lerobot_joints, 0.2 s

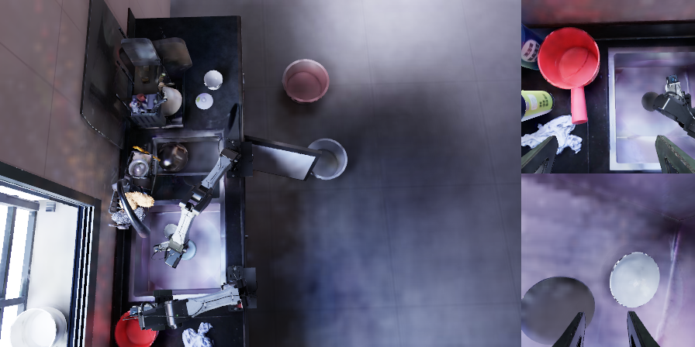R joints 60 154 115 -50 26 47, 309 78 96, 39 -20 -90, 17 -94 29, 39. L joints 12 77 98 -84 6 12, 275 352 499, 47 0 -88, -1 -100 -1, 92. Camera -120 193 1983, -1 -23 -97, -100 3 0
{"right_j1.pos": 60.2, "right_j2.pos": 153.6, "right_j3.pos": 114.9, "right_j4.pos": -50.1, "right_j5.pos": 26.2, "right_j6.pos": 46.8, "right_grip.pos": 42, "left_j1.pos": 12.4, "left_j2.pos": 76.6, "left_j3.pos": 98.0, "left_j4.pos": -83.6, "left_j5.pos": 5.9, "left_j6.pos": 11.8, "left_grip.pos": 100}

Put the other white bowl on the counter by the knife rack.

{"right_j1.pos": 58.9, "right_j2.pos": 155.5, "right_j3.pos": 113.5, "right_j4.pos": -46.9, "right_j5.pos": 26.4, "right_j6.pos": 45.1, "right_grip.pos": 42, "left_j1.pos": 12.4, "left_j2.pos": 76.6, "left_j3.pos": 98.0, "left_j4.pos": -83.6, "left_j5.pos": 5.9, "left_j6.pos": 11.8, "left_grip.pos": 100}
